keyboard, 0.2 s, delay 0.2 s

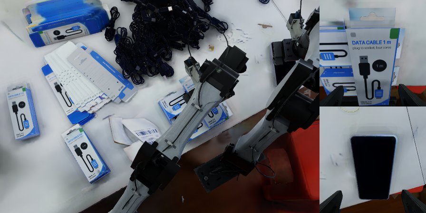R 400 1013 350, -2 100 -2, 100 2 6, 92. L 134 983 215, 0 100 0, 87 0 50, 82. Camera 1078, 0 98 20, 100 0 0

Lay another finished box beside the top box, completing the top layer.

L> a54 f3 s25 z6
